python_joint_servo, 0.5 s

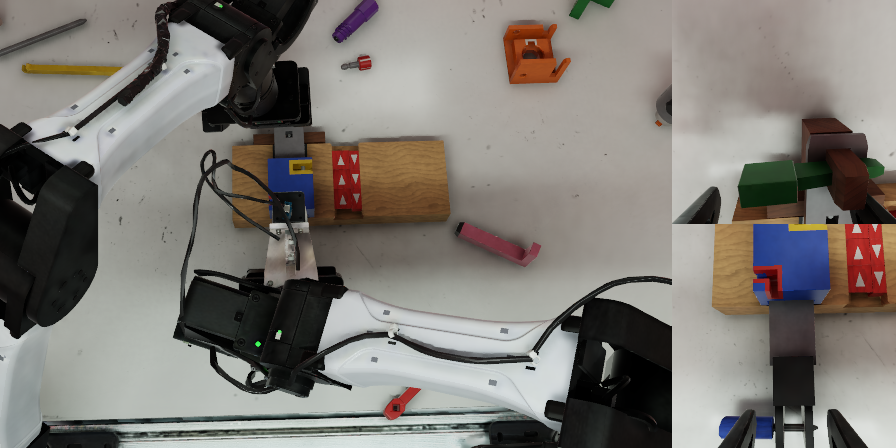R joints 73 104 69 -45 28 69, 185 12 71, 51 1 -86, 2 -100 0, 46. L joints -34 126 103 -55 -3 -35, 398 48 55, 19 -6 -98, 3 -100 7, 77. Camera 0 0 854, 31 -5 -95, -3 -100 4
right.servo_j([1.267, 1.811, 1.206, -0.790, 0.487, 1.196])
right.gripper.move(0.046)
left.servo_j([-0.596, 2.205, 1.797, -0.961, -0.058, -0.614])
left.gripper.move(0.077)

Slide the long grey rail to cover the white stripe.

left.servo_j([-0.598, 2.184, 1.821, -0.939, -0.066, -0.613])
left.gripper.move(0.078)
